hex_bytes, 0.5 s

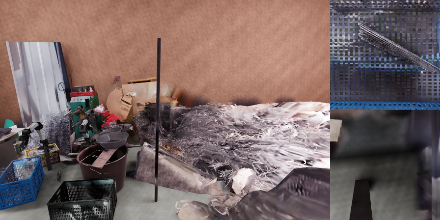R -1265 1053 2630, 8 96 26, 99 -11 11, 77. L -1893 1047 2015, -34 92 -21, -45 3 89, 95. Camera 1608, 0 24 97, 100 0 0

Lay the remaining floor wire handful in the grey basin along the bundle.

7945989518CA7874E9330800800800800800800000
